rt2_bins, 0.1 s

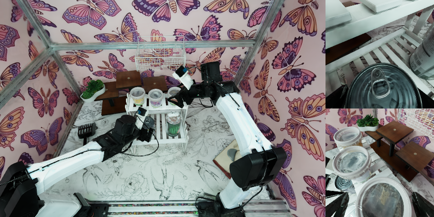R 419 -109 339, 42 75 -51, 87 -50 -3, 92. L 348 32 193, 73 -46 -51, -54 -84 -1, 92. Camera -53 -51 802, 64 0 -77, -1 -100 -1

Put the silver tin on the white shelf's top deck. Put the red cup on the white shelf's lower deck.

0 128 128 128 128 128 128 0 128 128 128 128 128 128 0
